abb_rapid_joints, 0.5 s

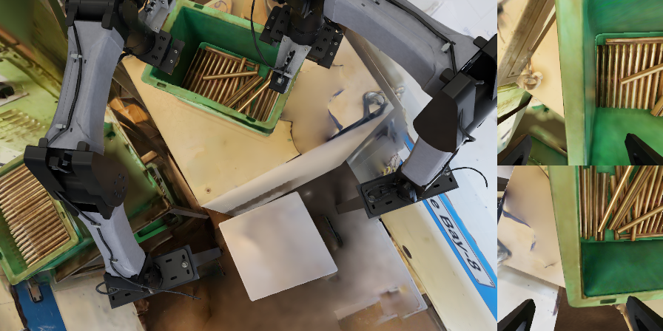R joints 26 103 99 -80 2 -111, 318 -158 190, 10 2 -100, 69 72 8, 91. L joints -25 126 125 -75 -2 19, 439 114 166, 24 -6 -97, -68 -72 -12, 92. Camera 2 -5 865, 19 2 -98, -33 -94 -8
T_ROB_R: MoveAbsJ [25.6,102.5,99.0,-80.3,1.7,-110.8], vmax, fine, tool0;
T_ROB_R: g_MoveTo 91.0;
T_ROB_L: MoveAbsJ [-24.9,125.7,125.5,-75.2,-1.8,19.4], vmax, fine, tool0;
T_ROB_L: g_MoveTo 91.5;

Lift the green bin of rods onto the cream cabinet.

T_ROB_R: MoveAbsJ [25.9,88.1,94.0,-83.8,1.2,-109.8], vmax, fine, tool0;
T_ROB_R: g_MoveTo 91.7;
T_ROB_L: MoveAbsJ [-24.2,109.6,117.2,-80.0,0.0,19.7], vmax, fine, tool0;
T_ROB_L: g_MoveTo 91.8;
